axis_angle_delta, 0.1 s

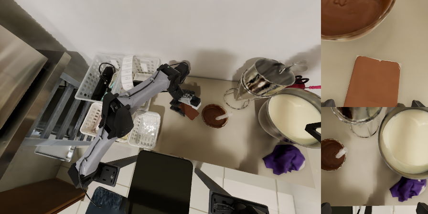R 274 -358 304, 44 -1 -90, -2 -100 0, 92. L 381 -73 21, -34 -60 -72, -87 49 1, 82. Camera 181 -21 566, 32 16 -94, 20 -98 -10

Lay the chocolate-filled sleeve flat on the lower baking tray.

right position: 0.0 0.0 0.0
left position: 0.0 -0.5 -1.0; rotation: 0.64 -0.01 0.77 0.3; gripper: 8.3
